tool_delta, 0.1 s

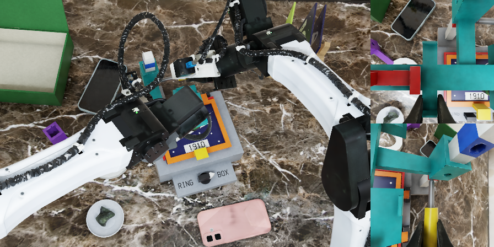R 36 719 429, -68 72 13, -23 -38 89, 17. L -59 708 286, -13 89 44, 96 0 29, 18. Camera 850, 3 92 40, 100 -4 0

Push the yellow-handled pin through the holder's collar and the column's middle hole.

R530491498501507496483 L500500500500500500482
